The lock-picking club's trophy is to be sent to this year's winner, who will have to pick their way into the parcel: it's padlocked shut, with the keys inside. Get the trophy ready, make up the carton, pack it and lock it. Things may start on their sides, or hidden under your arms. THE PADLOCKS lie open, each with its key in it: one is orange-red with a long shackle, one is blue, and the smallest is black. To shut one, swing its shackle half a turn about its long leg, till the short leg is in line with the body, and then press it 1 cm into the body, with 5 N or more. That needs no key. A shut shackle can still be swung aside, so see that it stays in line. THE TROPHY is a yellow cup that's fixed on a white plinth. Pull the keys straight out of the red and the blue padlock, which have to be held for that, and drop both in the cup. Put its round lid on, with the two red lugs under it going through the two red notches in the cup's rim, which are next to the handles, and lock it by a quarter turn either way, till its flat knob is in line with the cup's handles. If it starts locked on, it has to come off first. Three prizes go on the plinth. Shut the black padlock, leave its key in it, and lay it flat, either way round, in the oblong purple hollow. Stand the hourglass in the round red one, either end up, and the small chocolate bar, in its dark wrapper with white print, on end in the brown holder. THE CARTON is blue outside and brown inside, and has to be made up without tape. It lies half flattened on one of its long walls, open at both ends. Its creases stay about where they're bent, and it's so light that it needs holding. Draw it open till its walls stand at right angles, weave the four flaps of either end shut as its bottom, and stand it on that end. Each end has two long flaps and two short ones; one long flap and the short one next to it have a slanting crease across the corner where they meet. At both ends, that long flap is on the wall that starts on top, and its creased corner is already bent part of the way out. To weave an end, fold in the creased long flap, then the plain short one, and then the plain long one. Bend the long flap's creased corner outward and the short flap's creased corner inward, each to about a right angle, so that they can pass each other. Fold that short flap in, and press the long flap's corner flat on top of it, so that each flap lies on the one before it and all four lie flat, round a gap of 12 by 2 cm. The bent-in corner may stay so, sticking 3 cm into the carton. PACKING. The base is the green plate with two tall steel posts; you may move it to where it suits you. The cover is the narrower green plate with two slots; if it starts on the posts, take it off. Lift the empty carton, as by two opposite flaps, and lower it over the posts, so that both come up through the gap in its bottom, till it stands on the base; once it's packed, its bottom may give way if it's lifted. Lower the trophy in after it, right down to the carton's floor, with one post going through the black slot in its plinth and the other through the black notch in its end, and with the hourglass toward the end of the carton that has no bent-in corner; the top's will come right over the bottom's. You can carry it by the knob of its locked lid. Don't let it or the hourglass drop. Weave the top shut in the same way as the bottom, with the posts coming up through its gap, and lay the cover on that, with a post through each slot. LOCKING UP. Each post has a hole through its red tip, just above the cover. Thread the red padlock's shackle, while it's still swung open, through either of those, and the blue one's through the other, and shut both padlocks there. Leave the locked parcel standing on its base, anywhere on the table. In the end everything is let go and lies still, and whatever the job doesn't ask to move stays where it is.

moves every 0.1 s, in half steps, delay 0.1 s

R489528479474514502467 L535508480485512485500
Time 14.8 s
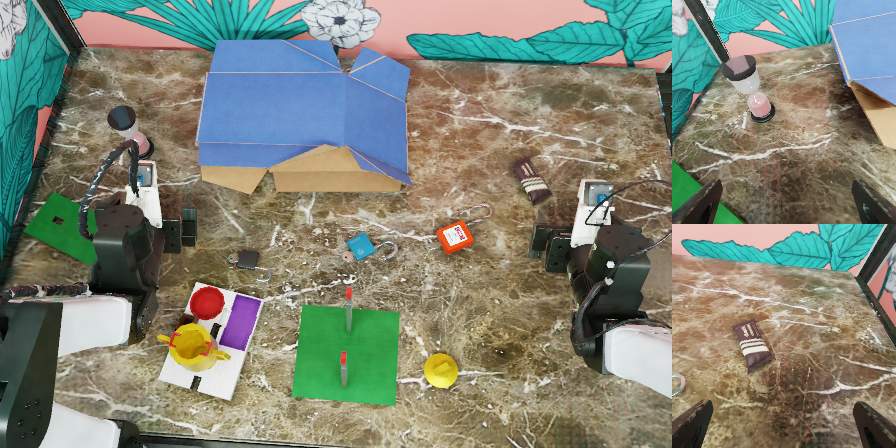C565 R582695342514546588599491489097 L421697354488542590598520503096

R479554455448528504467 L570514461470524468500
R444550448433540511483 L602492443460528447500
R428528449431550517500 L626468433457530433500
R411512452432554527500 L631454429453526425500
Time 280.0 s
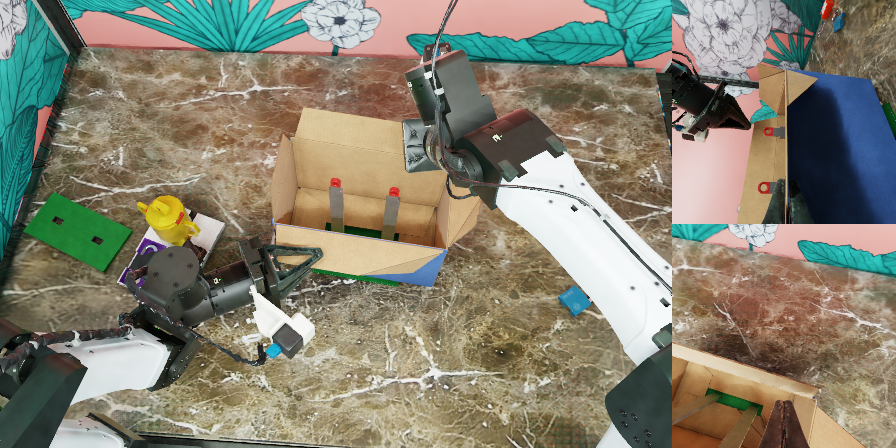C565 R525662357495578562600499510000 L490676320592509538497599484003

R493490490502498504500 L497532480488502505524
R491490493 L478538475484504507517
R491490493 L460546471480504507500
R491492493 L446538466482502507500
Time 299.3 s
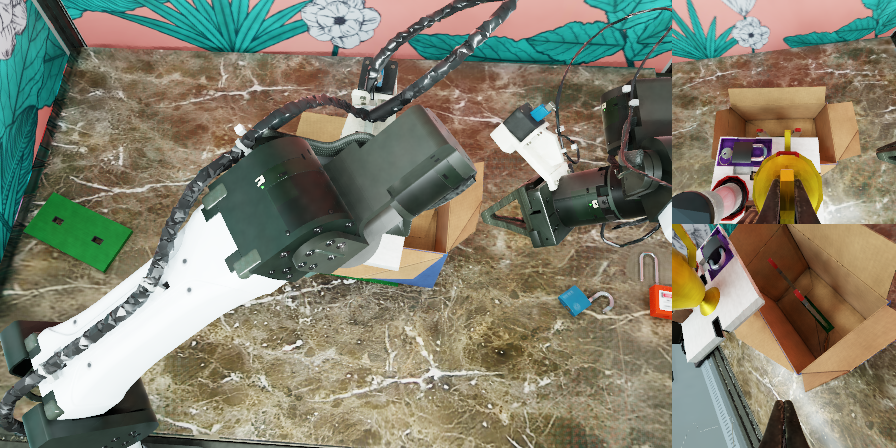C565 R538654322429568515561551561000 L504629324515572568598501478009

L522476525515494487492
L524476522515496487492
L524478522513496487492
L522478525513494487492
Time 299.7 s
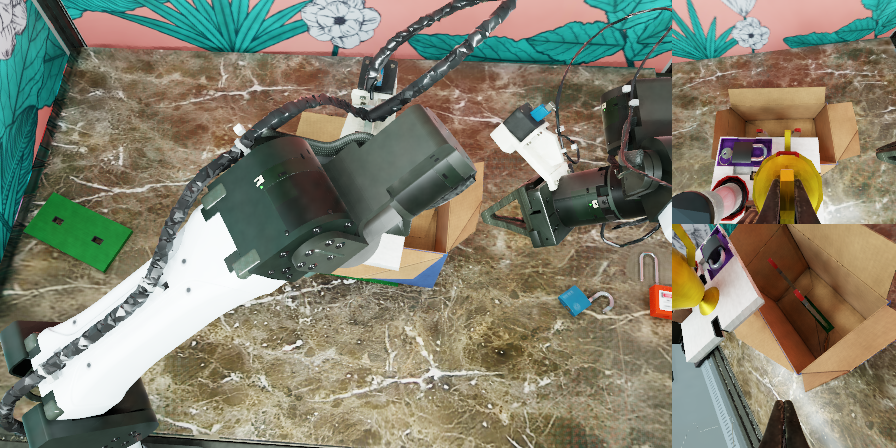C565 R538654322429568515561551561000 L504629324515572568598500478009

L522478525513494487492
L524478522513496487492
L524478522513496487492
L524478524513496487492
L524478524513496487492
L524478522513496487492
L524478522513496487492
L524478522513496487492
L524478522513496487492
L524478522513496487492
L524478522513496487492
L524478522513496487492
L523480520513496487492
L519484517511498489492
L515488511507498491492
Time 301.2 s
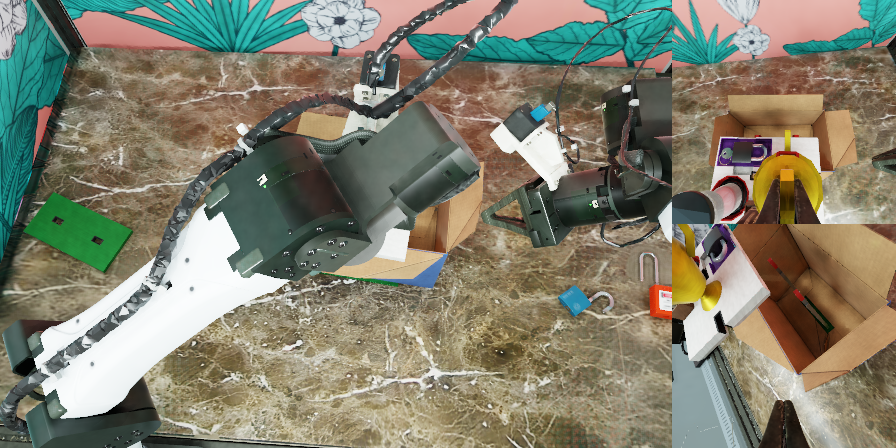C565 R538654322429568515561551561000 L505627326516569570598499480009

L511492507504498494492
L506496506
L506496506
L506496504
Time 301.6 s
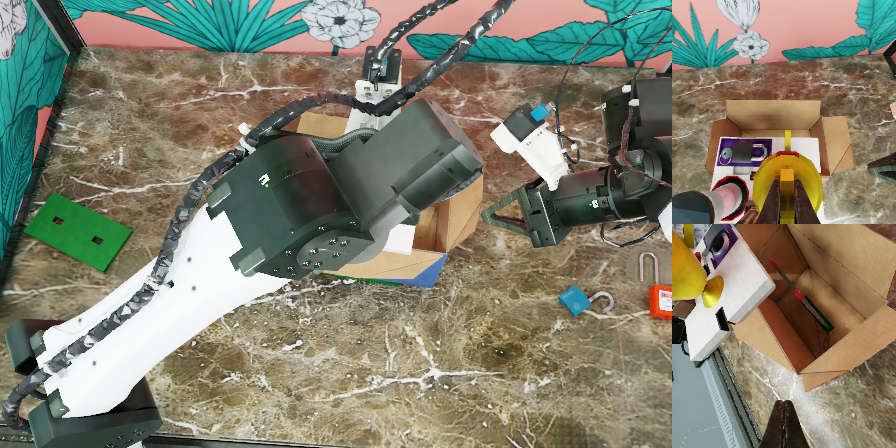C565 R538654322429568515561551561000 L506627327516568572598498480009

L506496502
L506496502
L504496504
L504496504
L504496504
L506496502
L507506520500502496492
L511518537498504496492
L512526553498504496492
L512534563498506496492
L518536561498508498492
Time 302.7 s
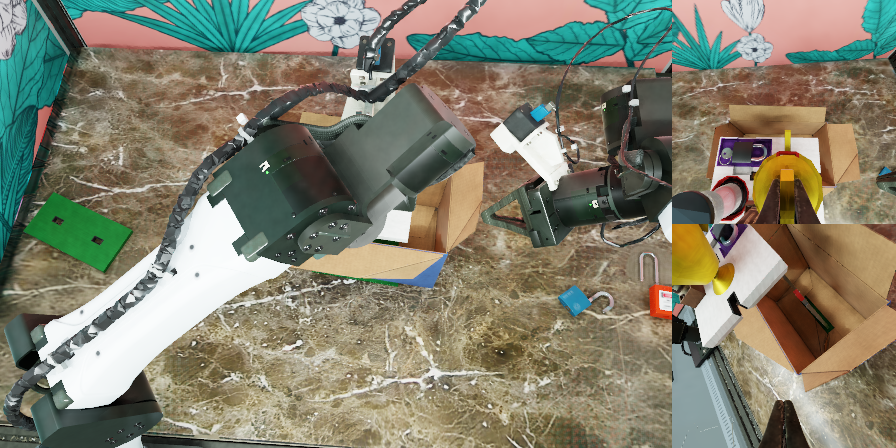C565 R538654322429568515561551561000 L504628332514567572599498483009

L522534557498512498492
L524530553500510496492
L520530551502508496492
L512530531498508498492
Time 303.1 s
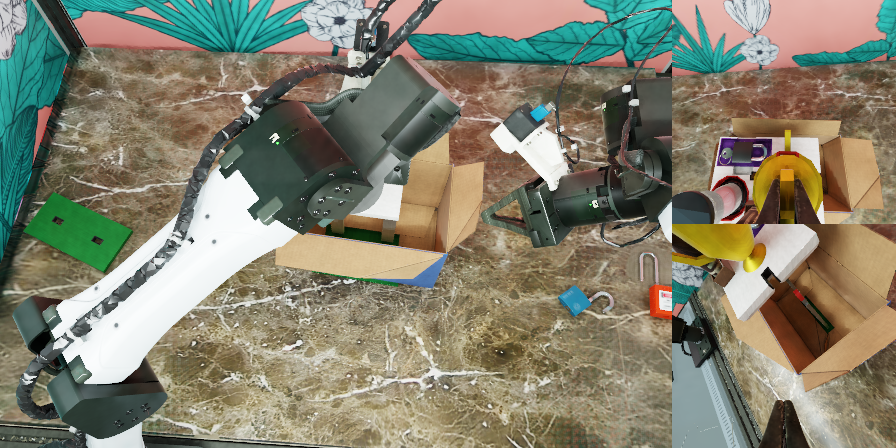C565 R538654322429568515561551561000 L503633341511568573599500484009

L509532511496510500492
L508524499496510500492
L508516495496508498492
L508494495498508494492
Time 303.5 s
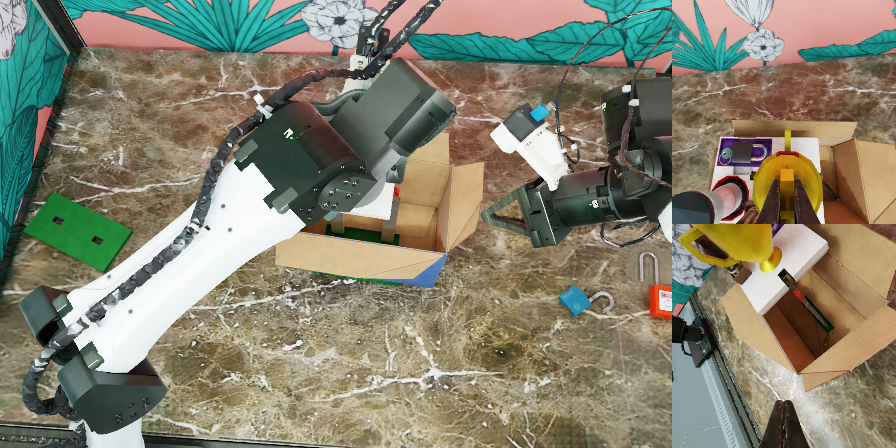C565 R538654322429568515561551561000 L502640344508570571599505484009

L510486495499508490492
L510486495499508490492
L510486495499508490492
L510486495499508490492
L510486495499508490492
L508486497501506492492
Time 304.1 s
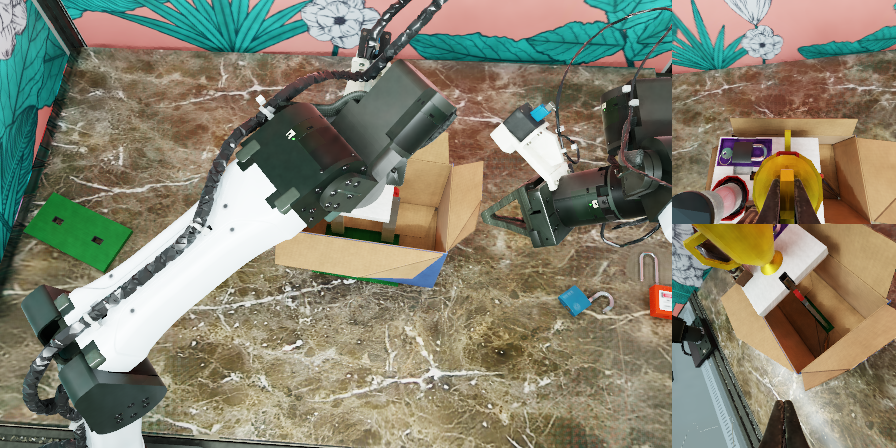C565 R538654322429568515561551561000 L503640344509570571598505483009

L502486496502504494492
L498486496
L496484496
L496484496
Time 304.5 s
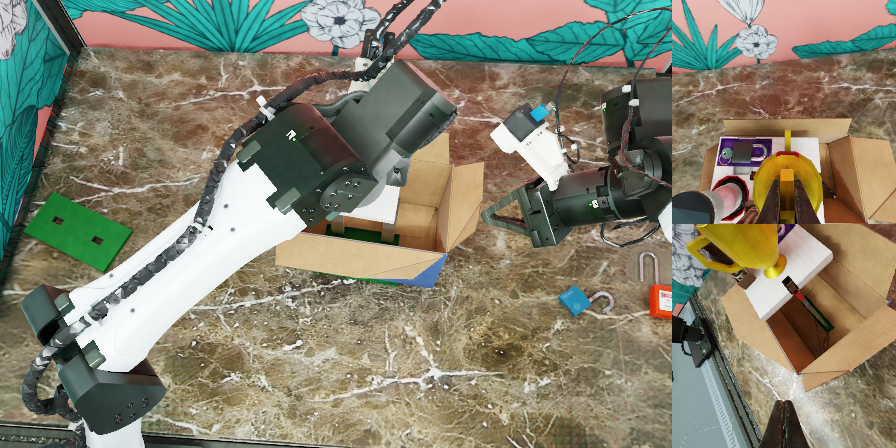C565 R538654322429568515561551561000 L504641344511570570598503481009

L496484496
L496484496
L496484496
L496484496
L496486498
L496490498
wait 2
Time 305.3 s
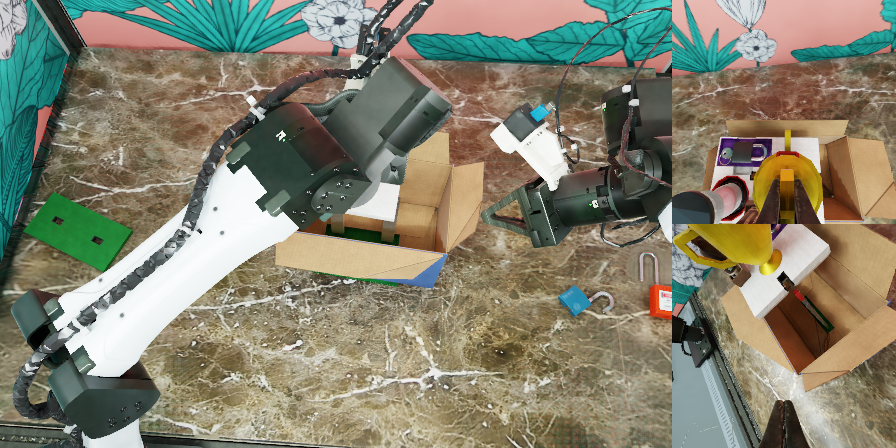C565 R538654322429568515561551561000 L504638343513569571598502481009

L500504502
L500504502
hold
L502504502
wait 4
L502504502500500498492
L504506504502500498492
L504510504
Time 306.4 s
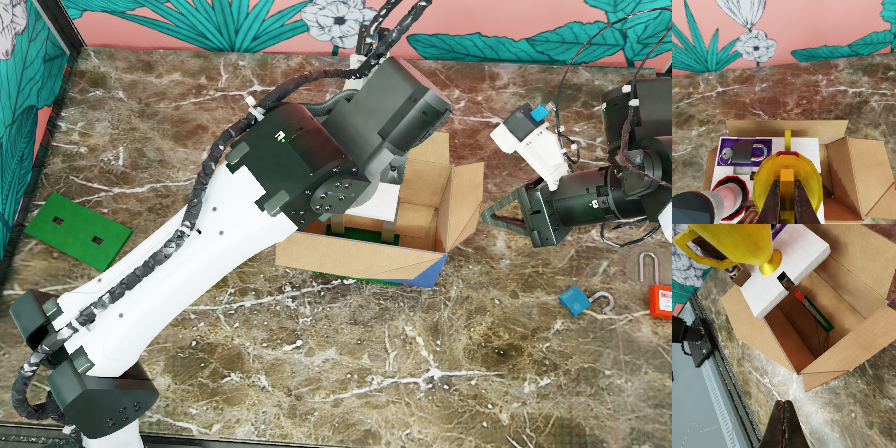C565 R538654322429568515561551561000 L504639344513569571598502481009

L502510502
L502508502
L502506500
L500506500
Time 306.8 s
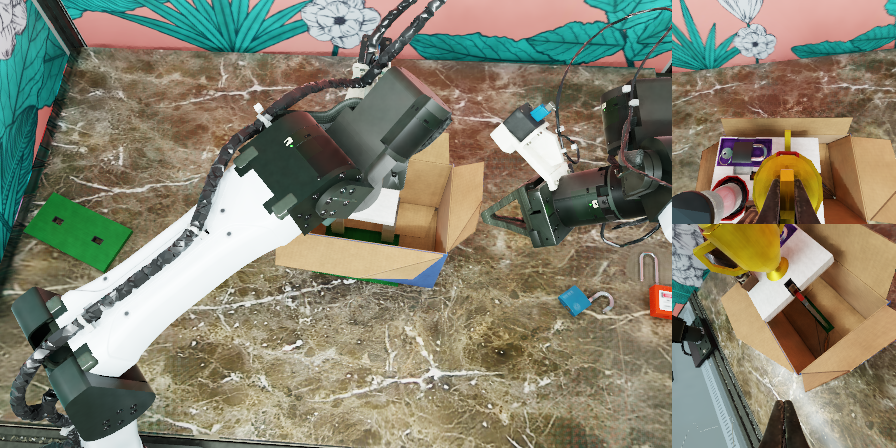C565 R538654322429568515561551561000 L504643344512570571598502481009

L500508500
hold
L500496502
L500492502502500498492
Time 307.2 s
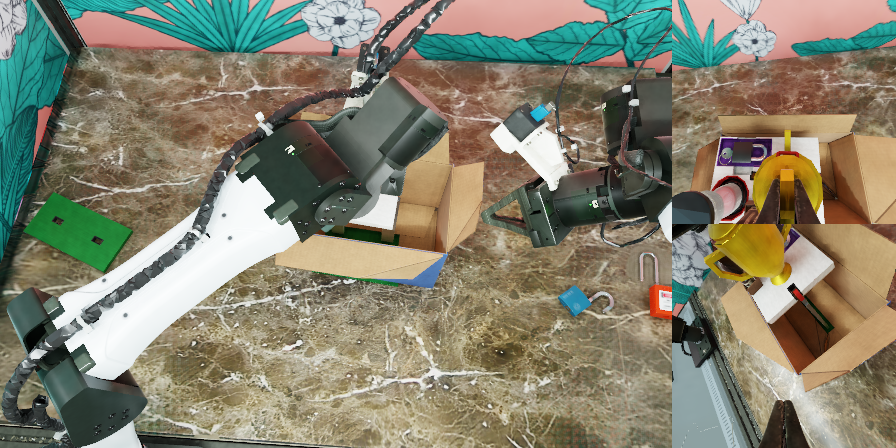C565 R538654322429568515561551561000 L504645344512570571598502481009

L498494500
L498494498
L498494498
L498494498
L498494498
L498494498
L498494498
L498494498
L498494498
L498496498
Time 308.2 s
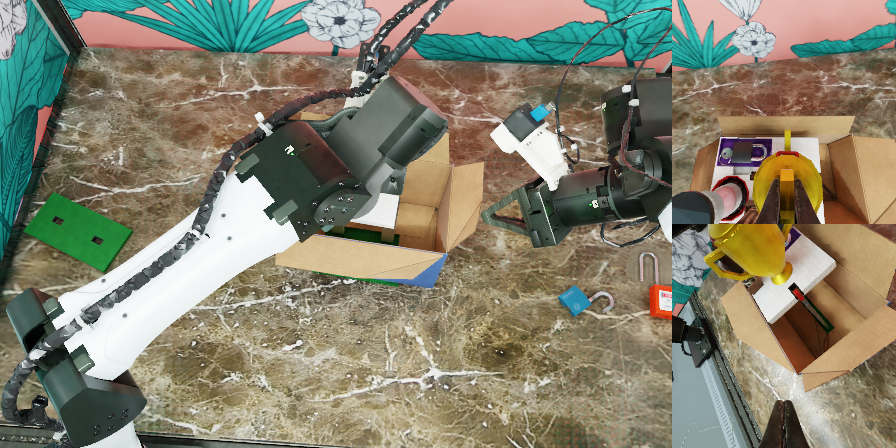C565 R538654322429568515561551561000 L504645344513569571598501481009

hold
hold
hold
hold
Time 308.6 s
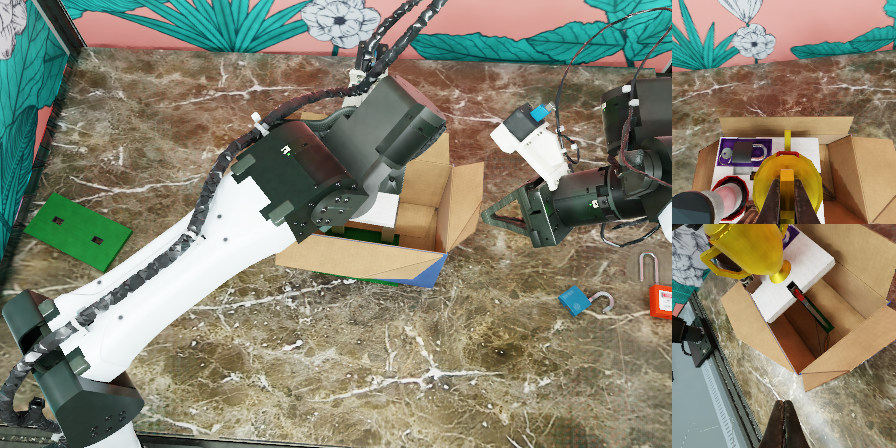C565 R538654322429568515561551561000 L504644344513569571598501481009

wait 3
L504504504500500498492
L508506505504500496492
L506514506
L506518504
L504516504502500498492
L506512506
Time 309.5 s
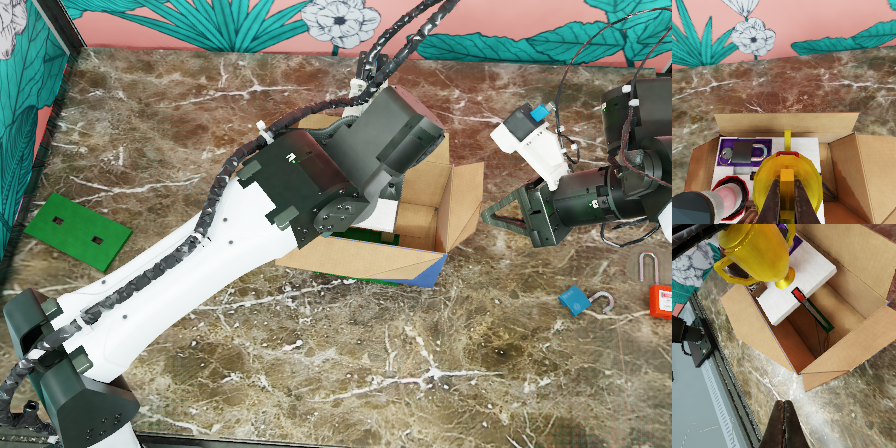C565 R538654322429568515561551561000 L504648344513569571598502481009

L504510504
L502512502500500498492
L502506502
L502498502
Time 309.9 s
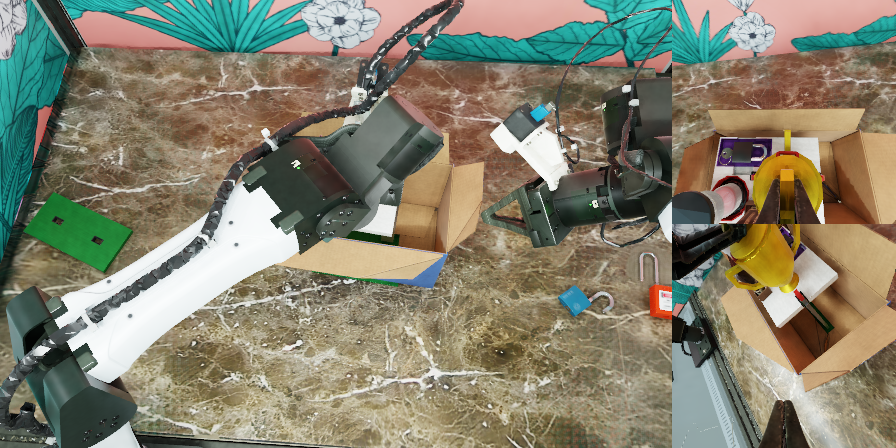C565 R538654322429568515561551561000 L504651344513570571598502481009

L500498502
L498502500500500500492
hold
hold
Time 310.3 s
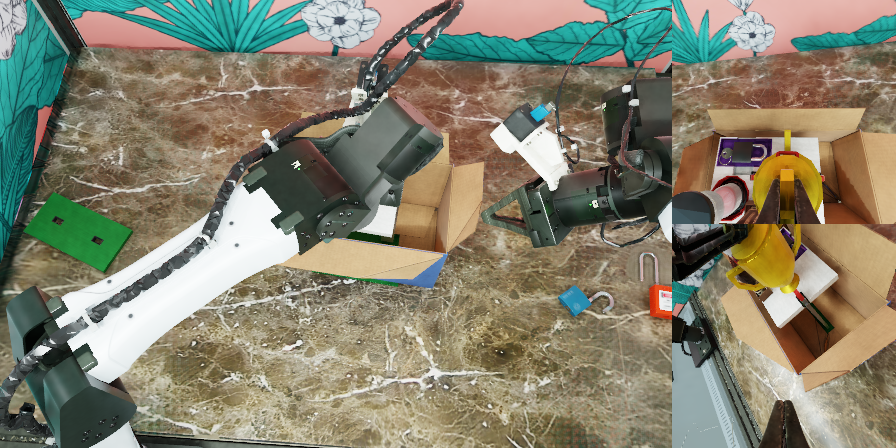C565 R538654322429568515561551561000 L504652344513570571598502481009

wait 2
L506508506504500494492
L515520511507500489492
L517544511507500489492
L517558513505500492492
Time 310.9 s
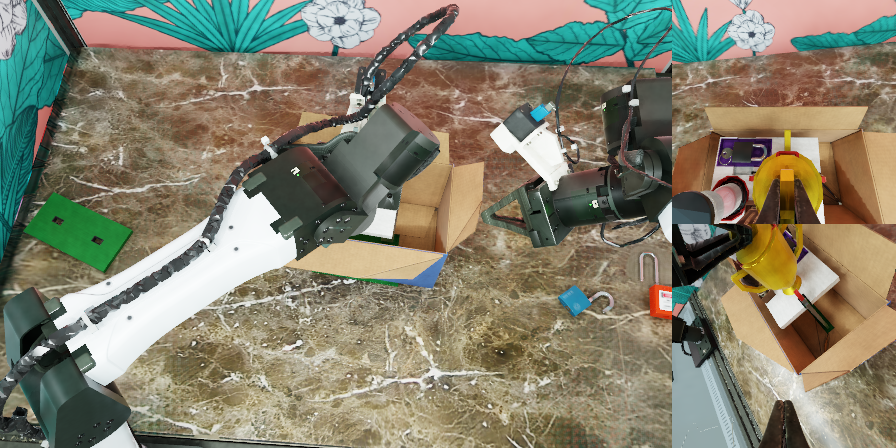C565 R538654322429568515561551561000 L504654344513569571598501481009

L517564513505500492492
L517562513505500492492
L517578513504500494492
L517594513500500498492
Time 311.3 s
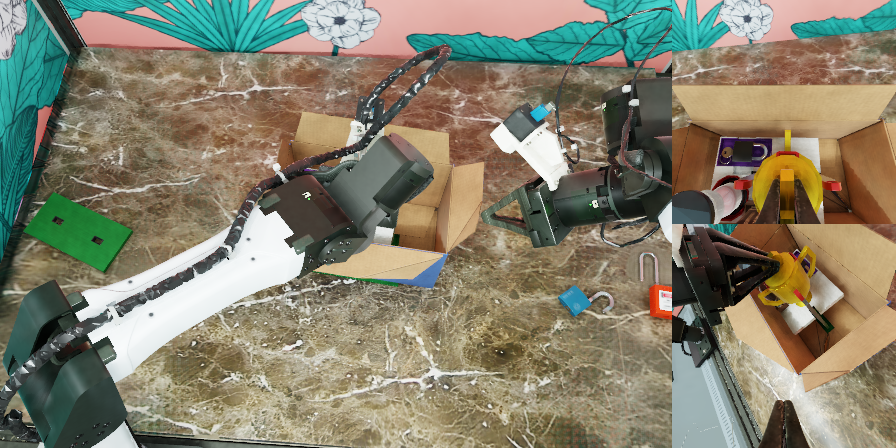C565 R538654322429568515561551561000 L504667344513569571598501481009

L515596511500500500492
L513598509498500502492
L511588507
L506578504496500504492
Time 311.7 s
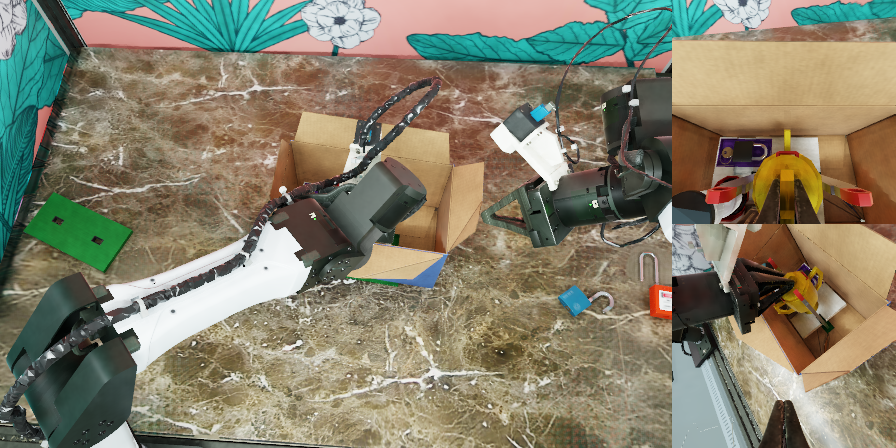C565 R538654322429568515561551561000 L504679344513569571598501481009

L506562504496500504492
L506554504496500504492
L506548504496500506492
L504544502494500506492
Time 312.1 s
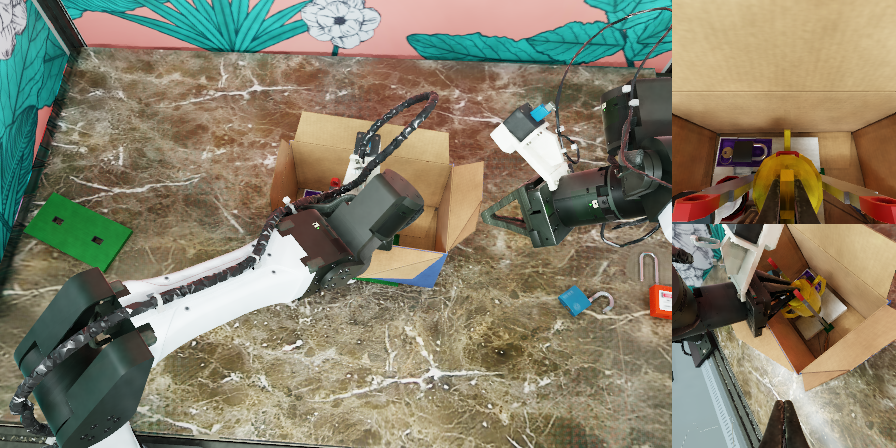C565 R538654322429568515561551561000 L504683344514569571598501481009

L500528500496500504492
L498514498
L498514498
L498514498
L498514498
L498514498
L498514498
L498514498
L498512498
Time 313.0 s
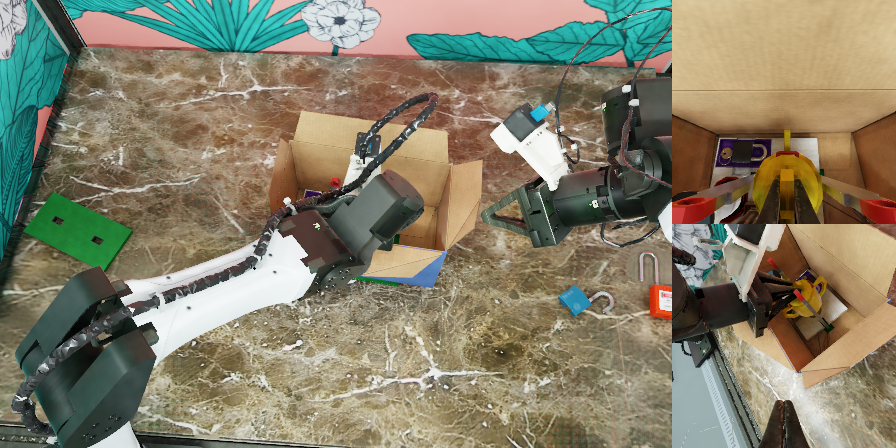C565 R538654322429568515561551561000 L504684344514569571598501481009

L498512500
L500512500
L500512500
L500512500
L500512500
L500512500
L500512500
L500510500
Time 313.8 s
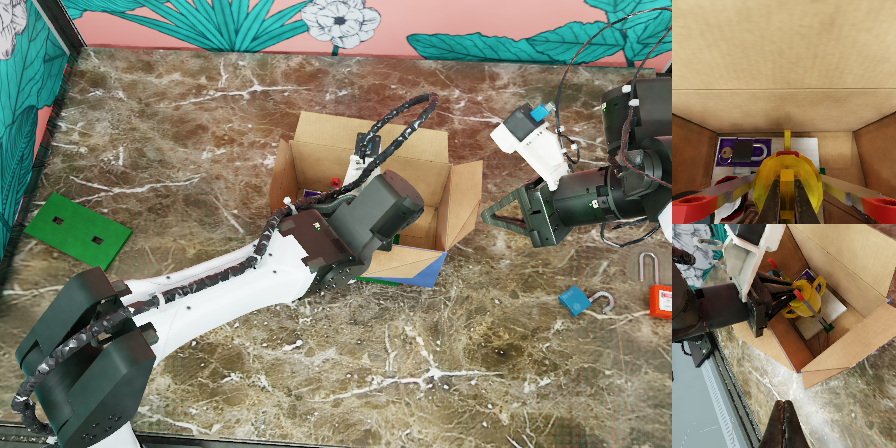C565 R538654322429568515561551561000 L504684344513569571598501481009

L500510500
L500510500
L500510500
L491530491492500507514
L483550481485500513512
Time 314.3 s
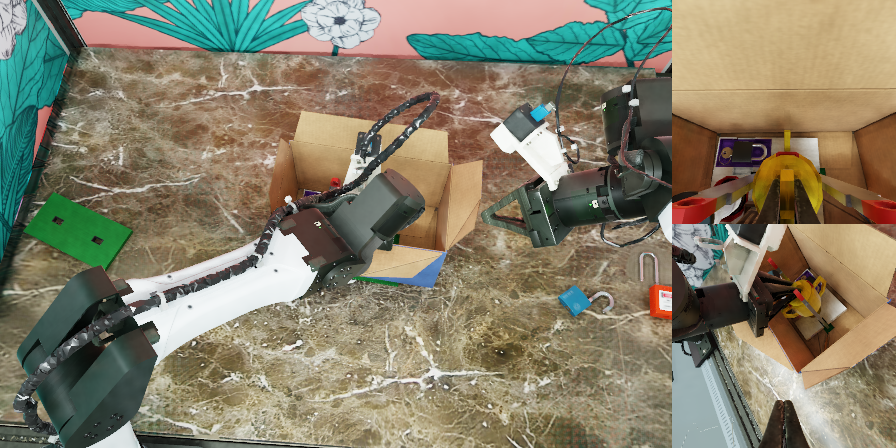C565 R538654322429568515561551561000 L504684344513569571598501481009

L477538453481500517510
L469528428477500522500
L462500420479500521500
L454476417481502521500
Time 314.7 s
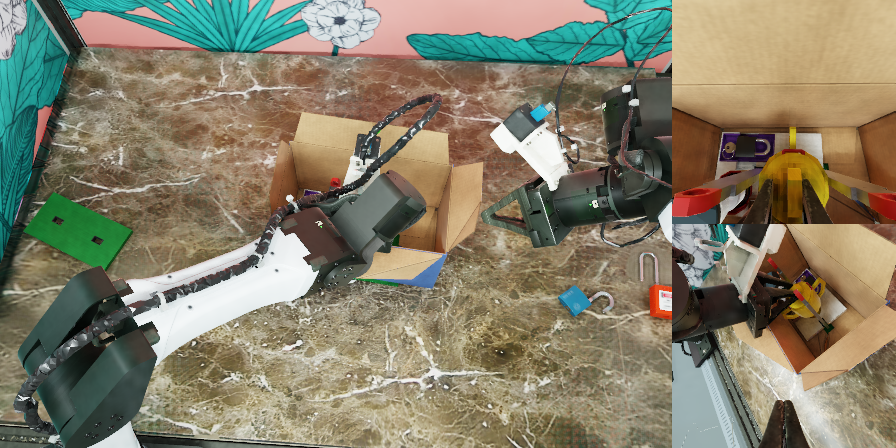C565 R538654322429568515561551561000 L503684342510571569598504482020

L461452434485502517500
L471434458489500511500
L489434481496498502500
L497448488500498496500
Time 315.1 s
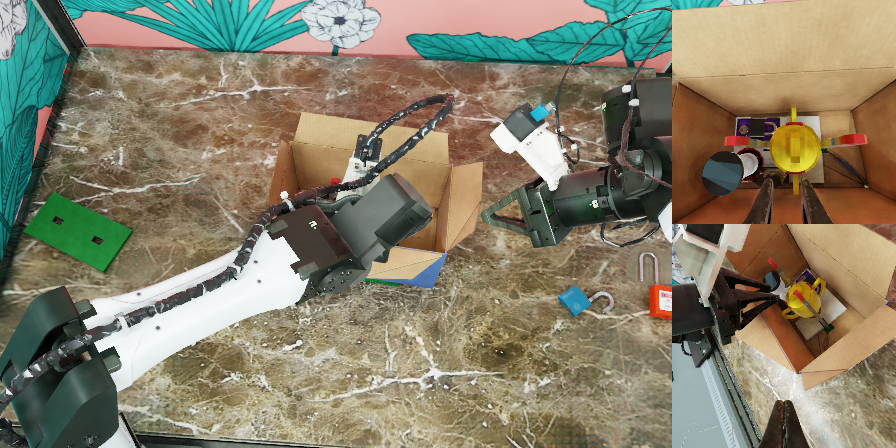C565 R538654322429568515561551561000 L501674336509574567598506479020

L497458492506498494500
L500456498509498489500
L498466496509498491500
L498472496508498493500
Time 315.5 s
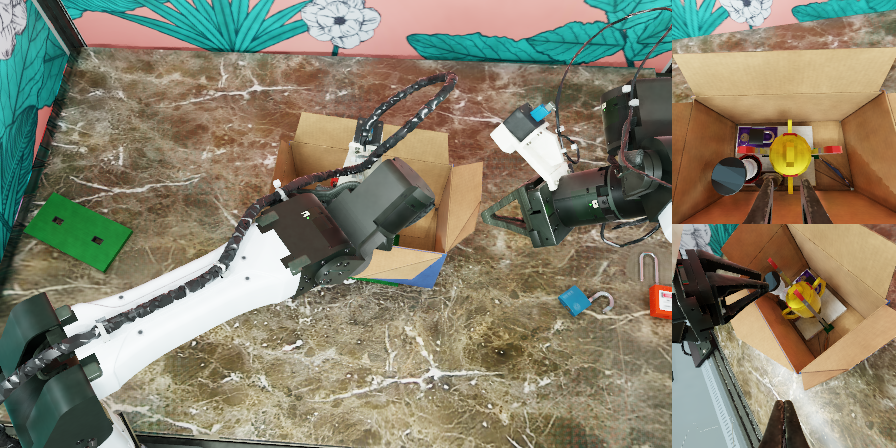C565 R538654322429568515561551561000 L502667337512571569598503480020

L498484494
L497494492
L497496490
L497496490
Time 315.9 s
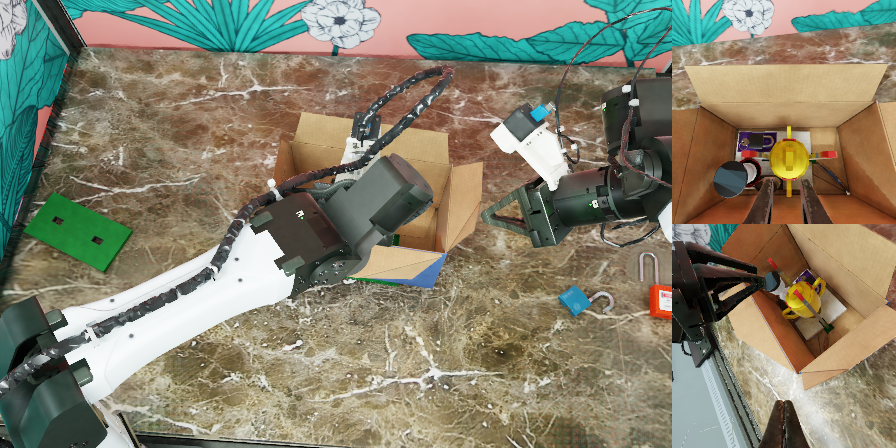C565 R538654322429568515561551561000 L502665337513569571598502481020

L497498490
L497496490
L497498490
L497498490
L497498490
L497498490
L497498490
L497498490
L497500492
L496506494
L496510496
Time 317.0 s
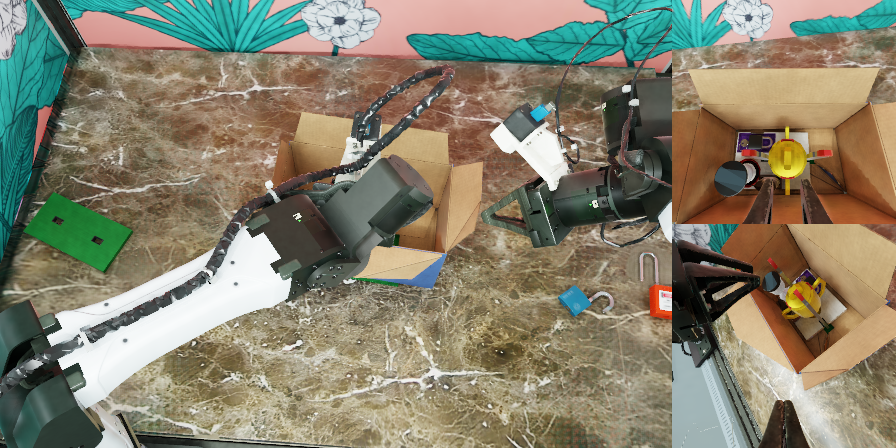C565 R538654322429568515561551561000 L503663337514568572598501480020

L496512496
L496510496
R501486514507496514500 L535512480497526492480
R502470528512494525500 L574512463497552482480
R516458553521490539500 L598514441497578482493
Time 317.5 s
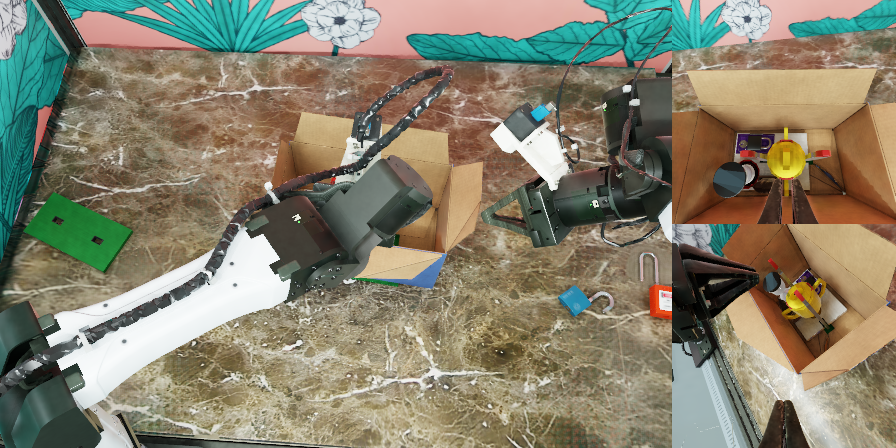C565 R538654323427567515560551561000 L504663336517568571597500477003

R525448572529486546500 L613508430499596482500
R529450572533486542500 L613506422501604486500
R524456560533486536500 L609506418503608488500
R514468535526488524500 L605514425503608490500
